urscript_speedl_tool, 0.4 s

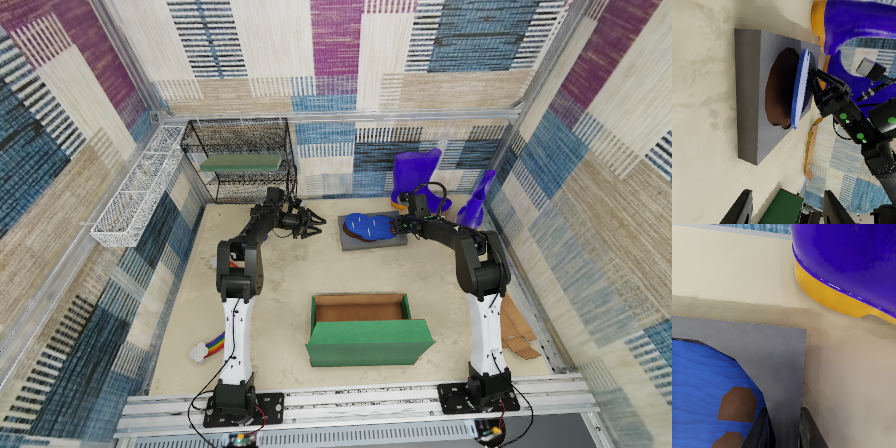R 242 850 700, -15 73 66, 98 1 22, 18. L -61 780 629, 89 42 16, 40 -91 13, 43. Camera 878, -1 77 63, 100 1 0

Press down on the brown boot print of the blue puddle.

speedl(in_tool([0.000, 0.000, 0.000, 0.00, 0.00, 0.00]), a=5) # right
rq_move(248) # right
speedl(in_tool([0.010, -0.012, 0.042, -0.05, 0.05, 0.00]), a=5) # left
rq_move(134) # left
